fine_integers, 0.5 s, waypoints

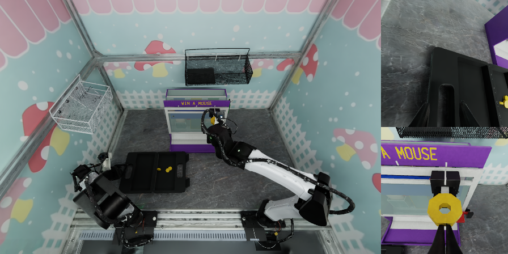R 338 -80 296, 93 0 -36, 1 -100 2, 0. L 238 415 70, 74 -29 -61, 3 -89 46, 37. Camera -126 37 881, 62 1 -78, 0 -100 -1
33839,-8003,29613,25821,297,17764,0,23753,41538,6995,24747,2961,10778,3658

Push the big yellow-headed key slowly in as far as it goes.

36762,-7537,29901,25838,294,18016,0,23770,41521,7003,24735,2956,10778,3588
